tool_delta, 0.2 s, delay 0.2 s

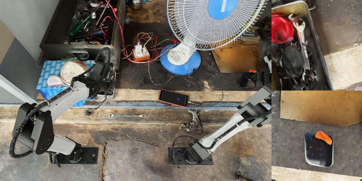R 631 710 470, -1 80 61, 99 -8 11, 93. L -159 748 454, 14 84 52, 95 4 -31, 7. Camera 855, -2 87 49, 100 2 0

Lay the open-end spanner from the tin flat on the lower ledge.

R500500500500500500501 L521480527502514478495
